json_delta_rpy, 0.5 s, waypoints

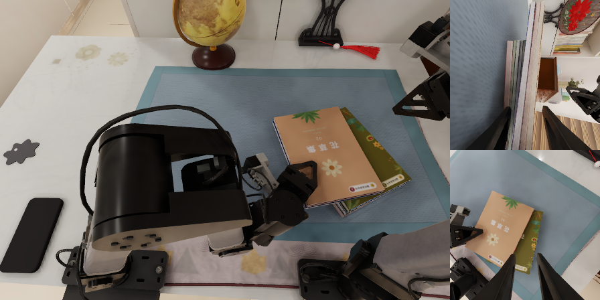R 293 -317 192, 33 38 -87, 64 -76 -9, 34. L 207 -158 55, 76 -61 -22, 17 -15 98, 51. Camera -35 -2 548, 51 5 -86, 6 -100 -2

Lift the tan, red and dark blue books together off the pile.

{"right": {"position": {"x": 3.8, "y": -7.0, "z": 4.5}, "rotation": {"roll": -1.7, "pitch": -1.5, "yaw": -0.4}}, "left": {"position": {"x": -0.3, "y": -0.8, "z": 4.0}, "rotation": {"roll": -0.4, "pitch": -0.3, "yaw": -0.4}, "grip": 0.00}}
